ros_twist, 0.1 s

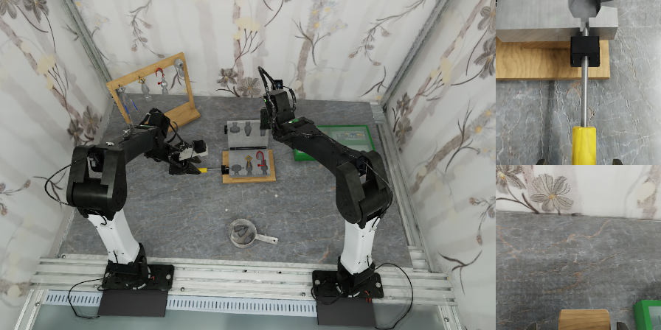R 507 -83 182, 82 6 -57, 8 -100 0, 47. L 349 170 75, 8 -66 -75, -100 -8 -3, 39. Camera -149 -6 903, 53 0 -85, 3 -100 1

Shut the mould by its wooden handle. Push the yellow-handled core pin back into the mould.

right_twist: {linear: {x: 0.010, y: -0.001, z: -0.007}, angular: {x: 0.00, y: 0.00, z: 0.00}}
right_gripper: {position: 0.048}
left_twist: {linear: {x: -0.004, y: -0.009, z: -0.012}, angular: {x: 0.00, y: 0.00, z: 0.00}}
left_gripper: {position: 0.040}
